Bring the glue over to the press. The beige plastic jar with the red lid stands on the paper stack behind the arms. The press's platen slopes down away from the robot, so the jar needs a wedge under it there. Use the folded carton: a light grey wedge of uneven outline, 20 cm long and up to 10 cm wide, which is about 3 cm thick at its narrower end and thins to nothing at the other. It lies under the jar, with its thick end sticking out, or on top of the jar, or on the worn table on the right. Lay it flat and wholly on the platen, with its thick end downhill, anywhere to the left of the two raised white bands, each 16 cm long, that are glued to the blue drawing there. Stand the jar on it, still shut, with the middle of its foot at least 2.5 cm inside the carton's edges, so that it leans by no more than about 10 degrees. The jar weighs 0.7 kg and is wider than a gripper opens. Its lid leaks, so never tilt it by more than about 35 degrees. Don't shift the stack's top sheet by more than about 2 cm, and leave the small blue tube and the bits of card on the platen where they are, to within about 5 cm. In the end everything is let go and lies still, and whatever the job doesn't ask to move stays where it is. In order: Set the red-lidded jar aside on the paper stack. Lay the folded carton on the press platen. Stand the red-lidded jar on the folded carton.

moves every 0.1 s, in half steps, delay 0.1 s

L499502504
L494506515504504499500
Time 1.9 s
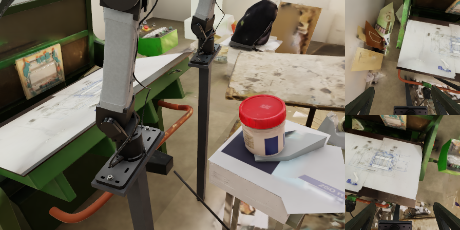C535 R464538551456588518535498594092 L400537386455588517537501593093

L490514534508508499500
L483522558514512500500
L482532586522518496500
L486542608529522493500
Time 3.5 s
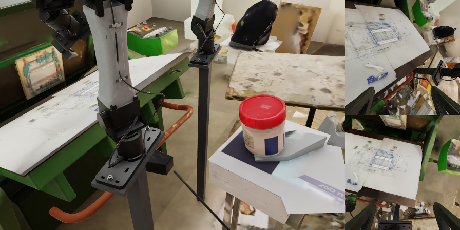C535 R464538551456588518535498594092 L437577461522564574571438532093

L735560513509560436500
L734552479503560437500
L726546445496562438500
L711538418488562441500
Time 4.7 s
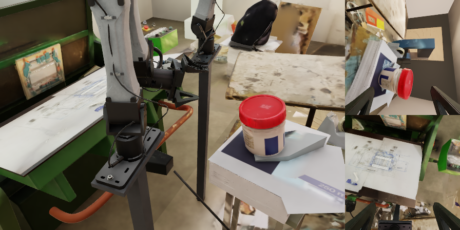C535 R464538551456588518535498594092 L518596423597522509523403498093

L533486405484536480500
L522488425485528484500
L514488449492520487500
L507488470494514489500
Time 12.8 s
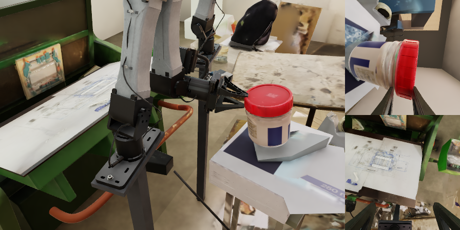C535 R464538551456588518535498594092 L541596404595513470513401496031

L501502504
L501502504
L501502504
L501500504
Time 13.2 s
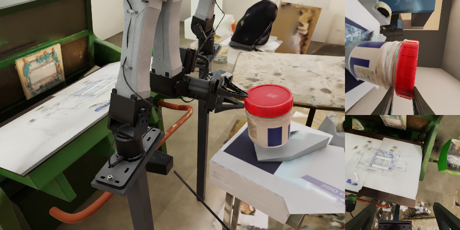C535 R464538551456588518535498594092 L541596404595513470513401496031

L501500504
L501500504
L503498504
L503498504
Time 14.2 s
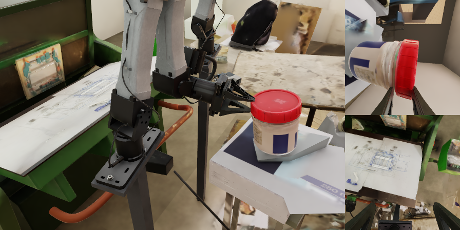C535 R464538551456588518535498594092 L545595394590514460514401495031

L519504446501516504490
L517512446501516504490
L521518442503518504490
L515518455501512504490
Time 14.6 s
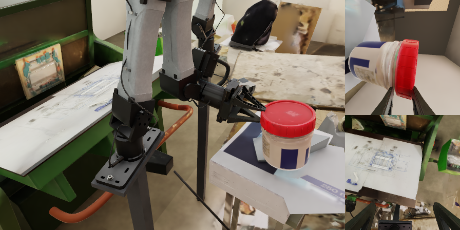C535 R464538551456588518535498594092 L548596384584516449515401493031

L512522461501512504490
L511530468499508506490
L508546478499504506490
L506556487499502504490
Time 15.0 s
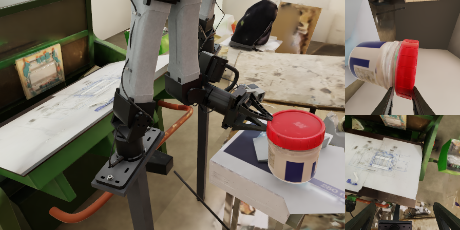C535 R464538551456588518535498594092 L550598377580517443513401490031

L502554500497498507490
L502548500495498509490
L504532501497498507490
L504524501
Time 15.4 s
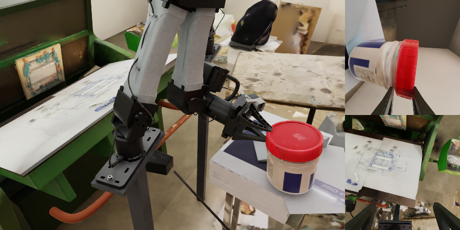C535 R464538551456588518535498594092 L550604377580518443515402491031

L502520502
L502518500
L502518500498498502528
L500516500498498502528
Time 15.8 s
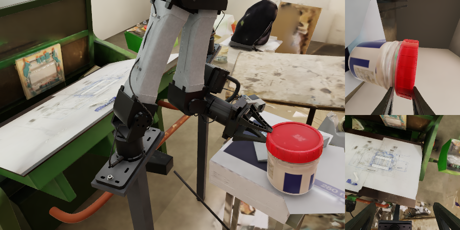C535 R464538551456588518535498594092 L551603377580516443512401489039

L498524498495498509519
L491536497491494518500
L496530501494492515500
L498520502498492511500
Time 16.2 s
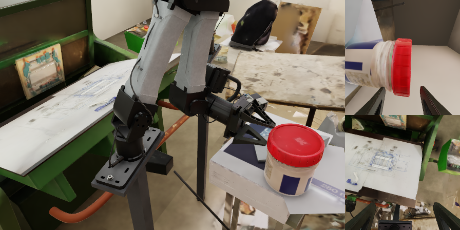C535 R464538551456588518535498594092 L550604377579515441512401490058

L487512508499490508511
L476506514499488506511
L459496519501484504515
L452484526502482500510
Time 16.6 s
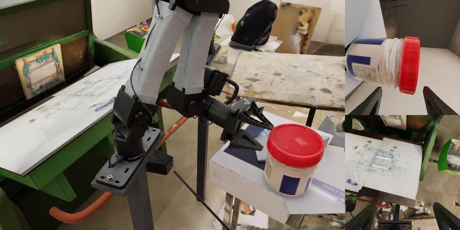C535 R464538551456588518535498594092 L547606377581518444518402493074

L461478523505486495505
L465452522507494493515
L459428519505498493515
L472426517513502484507
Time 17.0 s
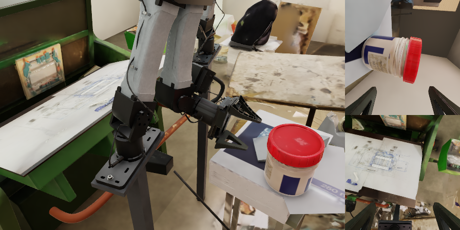C535 R464538551456588518535498594092 L540603381584522450526403501092

L487448508519504479500
L494480499510506486500
L496486499507504491500
L496486499505502493500
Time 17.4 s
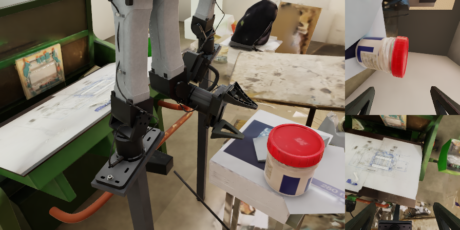C535 R464538551456588518535498594092 L539598382584519450519402494092

L496488501503502493500
L496490501503502493500
L498494498
L498496498
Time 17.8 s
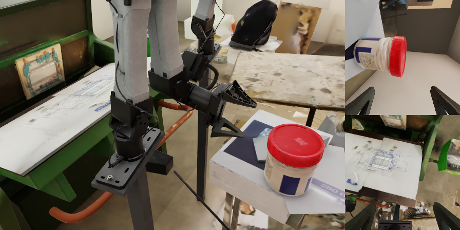C535 R464538551456588518535498594092 L539597382584518449516402493092

hold
hold
hold
hold
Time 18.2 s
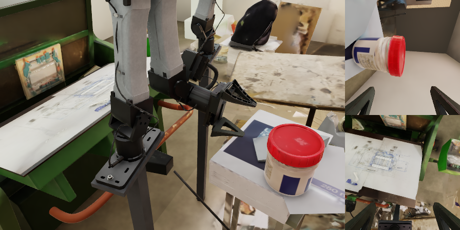C535 R464538551456588518535498594092 L539596382584517449515402492092

L522502521513494504500
L545502541525490506500
L553500550531490503500
L567494562541488503500
L572496563544486507500
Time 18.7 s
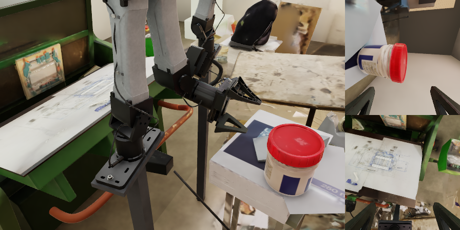C535 R464538551456588518535498594092 L543597387585525453520403485092

L562494556541488505500
L567494560546488506500
L573496561549488512500
L584494563555492515500
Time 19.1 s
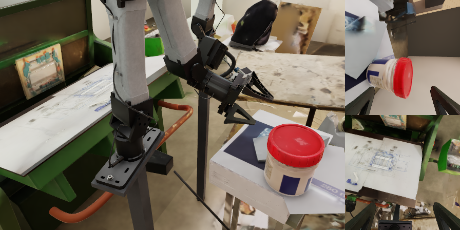C535 R464538551456588518535498594092 L552597393584537461526409469092

L586496565558492517500
L583508557558494521500
L577520550555496525500
L570530541554500529500
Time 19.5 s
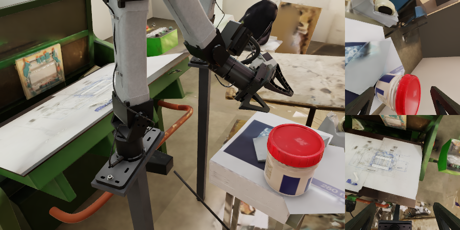C535 R464538551456588518535498594092 L564596398579554471535422448092

L565530538554502529500
L562528532553504527500
L558526529554506529500
L551524524552508530500
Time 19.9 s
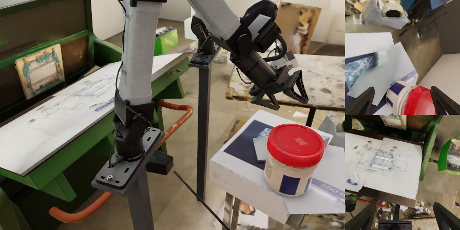C535 R464538551456588518535498594092 L572600400568571481542441431092

L548520522551510528500
L546516521551510528500
L542516519549512526500
L532512519540508518500
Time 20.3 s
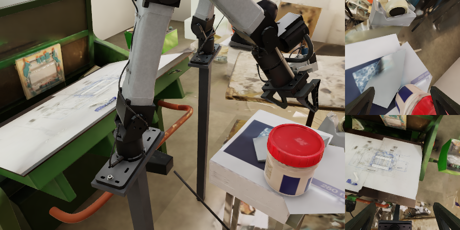C535 R464538551456588518535498594092 L578602399555583491543463417092

L527510518538508518500
L523508514536508520500
L528506511536508518500
L528504509535510516500
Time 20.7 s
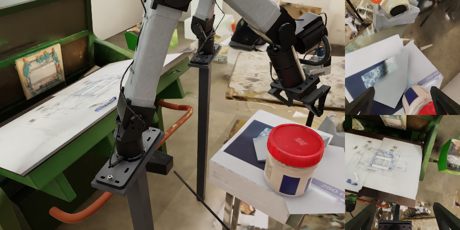C535 R464538551456588518535498594092 L580602399547588499539479410092

L526504508536510518500
L524502508536510518500
L522502510528506511500
L516504513519502507500
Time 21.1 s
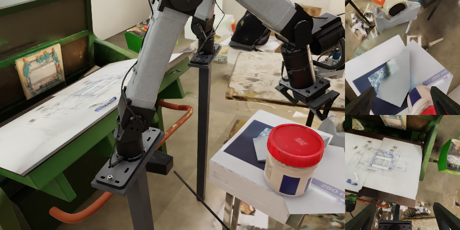C535 R464538551456588518535498594092 L582602398540591508534493406092

L511506514513498506500
L510506510511498504500
L514506510509498503500
L514506510509498503500
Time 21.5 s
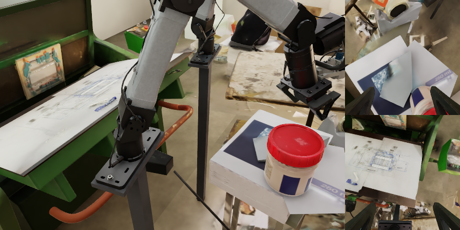C535 R464538551456588518535498594092 L582602399539591510534496406092

L509506507507498503500
L504502501
hold
hold
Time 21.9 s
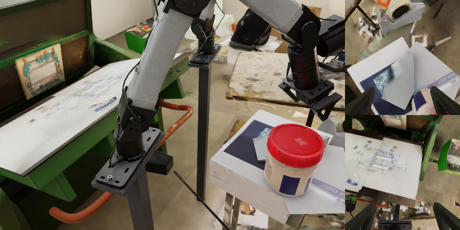C535 R464538551456588518535498594092 L583603400538592513534499406092

hold
hold
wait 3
L514526508501498494500
L527552516502496488500
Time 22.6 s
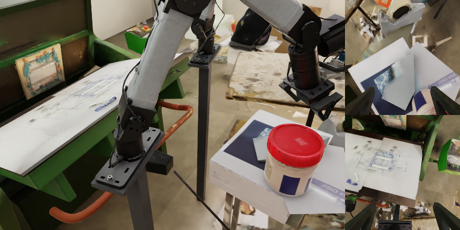C535 R464538551456588518535498594092 L585603400539591514534500406092

L516554513501496492500
L500574514500494498500
L505582519501492494500
L499570516499492496500
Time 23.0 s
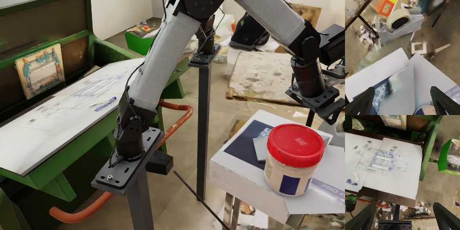C535 R464538551456588518535498594092 L593610402549585517535498406092

L477582508496494511500
L475584508495494517500
L481584509496496515500
L490574510498496512500
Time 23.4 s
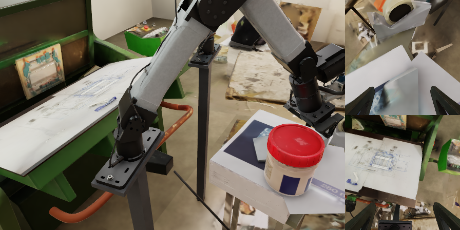C535 R464538551456588518535498594092 L590624402542590515536499407092

L498550512499496506500
L507534515500496502500
L506522513
L504518513500496500500
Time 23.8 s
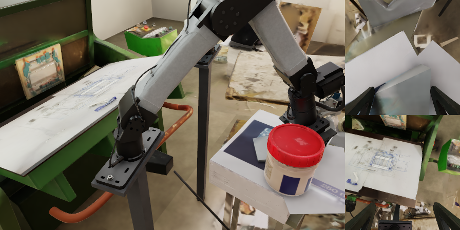C535 R464538551456588518535498594092 L590632402537592514536500407092

L502510512500496500467
L502506510498496498467
L499504508498498498481
L499502506498498498482
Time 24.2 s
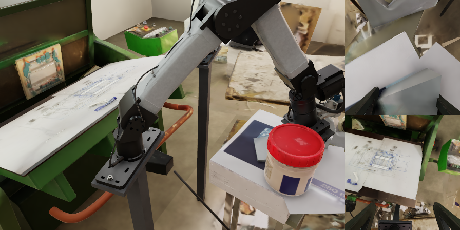C535 R464538551456588518535498594092 L590633403537592515536501407078

L499502506498498498482
L499502506498498498482
L499482506
L497462507
L510420525
L523380543
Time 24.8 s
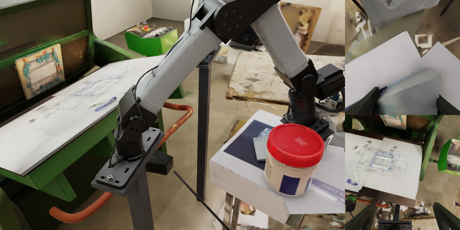C535 R464538551456588518535498594092 L588632403532594514537501407077

L539338550503498483490
L544354535506502477490
L536346522506504477490
L520346509505506479490
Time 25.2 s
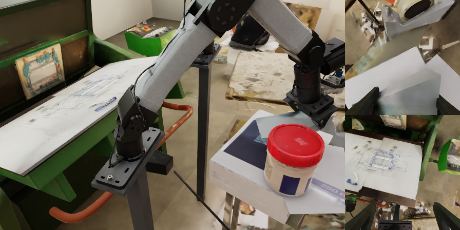C535 R464538551456588518535498594092 L592616411535592516541501409077

L515328504506504477490
L517354503506504477490
L516344501508502474490
L506344497506502477490
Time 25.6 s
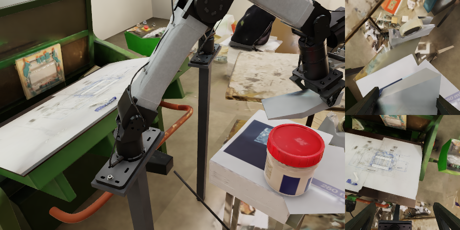C535 R464538551456588518535498594092 L594598412541589518540500409077

L502374498505502481490
L508400499505502481490
L504436497504502487490
L497458496503502491490
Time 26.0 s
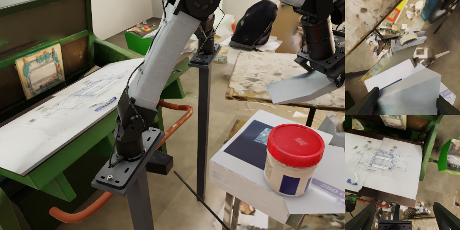C535 R464538551456588518535498594092 L595587412546587519540499409077

L495460495501502494490
L495460495501502494490
L497464496501502494490
L501470496501502494490
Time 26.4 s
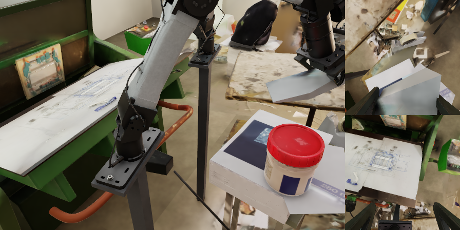C535 R464538551456588518535498594092 L594584412547586520540499409077

L500486498
hold
hold
hold
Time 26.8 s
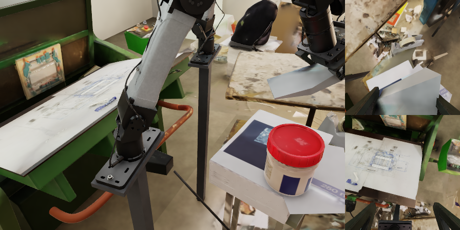C535 R464538551456588518535498594092 L595582412549585520540498408077

L484506525500492502490
L466508550498484502490
L451512571497476505490
L457514556497480505490
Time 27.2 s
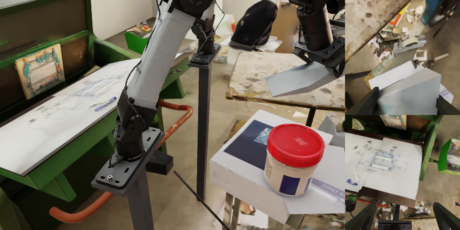C535 R464538551456588518535498594092 L592581418548585522545498411077

L453524548495480507490
L445530548495478509490
L436532555493474509490
L447526547495478509490
